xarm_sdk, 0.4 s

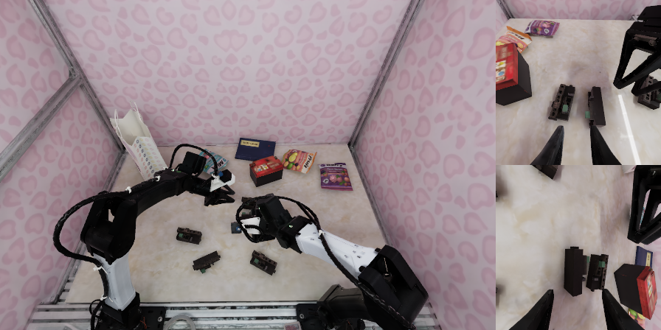R 274 -76 104, 49 45 -74, 82 4 57, 55. L 364 3 128, -1 -84 -54, -100 0 2, 31. Camera -121 -61 880, 65 0 -76, -1 -100 -1
right.set_servo_cartesian([274.2, -75.7, 104.3, 142.5, -20.5, 108.1])
right.set_gripper_position(499)
left.set_servo_cartesian([364.2, 2.7, 128.1, 178.2, -57.4, -88.3])
left.set_gripper_position(284)

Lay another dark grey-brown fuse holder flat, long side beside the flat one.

right.set_servo_cartesian([282.4, -94.6, 86.1, 180.4, -51.9, 91.3])
right.set_gripper_position(667)
left.set_servo_cartesian([364.1, 2.7, 128.4, 178.2, -57.4, -88.3])
left.set_gripper_position(291)
